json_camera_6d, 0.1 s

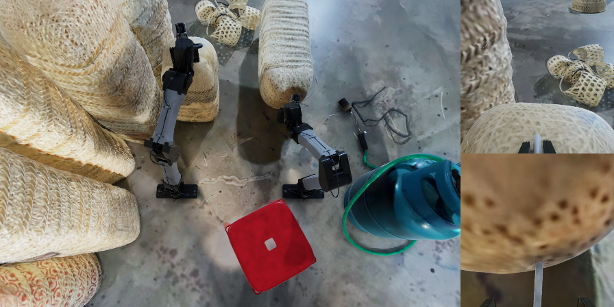R 283 -209 1243, 6 -52 85, 98 18 5, 58. L -180 -431 978, -14 -80 59, 99 -13 6, 11. Camera 1237, 0 -32 -95
{"right": {"position": [0.283, -0.209, 1.243], "rotation": [0.181, -0.835, -0.520, 0.982, 0.183, 0.048], "gripper": 0.058}, "left": {"position": [-0.180, -0.431, 0.978], "rotation": [-0.025, -0.588, -0.808, 0.990, -0.126, 0.061], "gripper": 0.011}}

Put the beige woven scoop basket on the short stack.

{"right": {"position": [0.288, -0.224, 1.232], "rotation": [0.225, -0.811, -0.540, 0.971, 0.230, 0.061], "gripper": 0.050}, "left": {"position": [-0.180, -0.433, 0.976], "rotation": [-0.025, -0.580, -0.814, 0.990, -0.127, 0.060], "gripper": 0.029}}
